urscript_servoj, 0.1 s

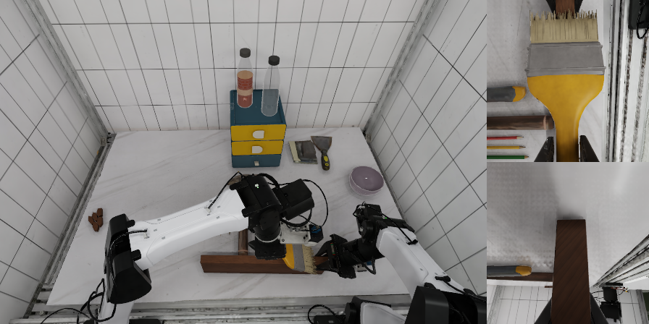R joints -10 67 34 -62 -40 80, 153 -225 65, 4 64 -77, -100 4 -2, 22. L joints -67 116 116 -79 5 24, 155 -94 171, -1 -20 -98, -100 4 0, 20. Camera -93 -14 805, 64 -1 -77, -2 -100 0
servoj([-0.1786, 1.1689, 0.5869, -1.0778, -0.6898, 1.3900]) # right
rq_move(196) # right
servoj([-1.1636, 2.0266, 2.0184, -1.3776, 0.0791, 0.4260]) # left
rq_move(201) # left

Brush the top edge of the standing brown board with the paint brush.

servoj([-0.1754, 1.1696, 0.5811, -1.0929, -0.6946, 1.3982]) # right
rq_move(255) # right
servoj([-1.1635, 2.0318, 2.0150, -1.3920, 0.0659, 0.4229]) # left
rq_move(255) # left
